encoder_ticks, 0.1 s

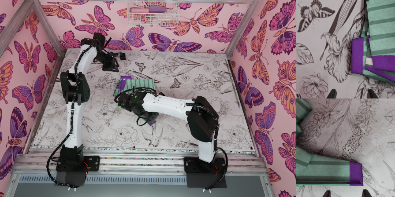R joints 62 109 86 -72 25 107, 223 -40 105, 33 -26 -91, -69 -72 -4, 31. L joints -7 144 139 -72 29 78, 521 156 101, 15 -52 -84, -99 -5 -14, 32. Camera -183 -13 926, 52 -1 -86, 1 -100 2
2752,3285,3032,1228,2334,3267,31,1965,3682,3634,1234,2380,2940,32

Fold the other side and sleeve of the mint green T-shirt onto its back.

2761,3306,3030,1209,2323,3293,32,1956,3704,3666,1226,2347,2966,32
